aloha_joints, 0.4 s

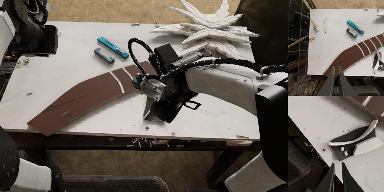R joints 32 89 53 -43 -5 -26, 241 -53 51, 11 17 -98, 85 -53 1, 17. L joints 8 81 78 -60 4 7, 334 257 206, 46 0 -89, 0 -100 0, 9. Camera -117 4 692, 54 0 -84, 2 -100 2
[0.131, 1.411, 1.363, -1.045, 0.062, 0.119, 0.10, 0.558, 1.556, 0.921, -0.754, -0.082, -0.449, 0.18]

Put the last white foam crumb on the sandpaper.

[0.131, 1.411, 1.363, -1.045, 0.062, 0.119, 0.09, 0.542, 1.399, 0.794, -0.808, -0.059, -0.329, 0.17]
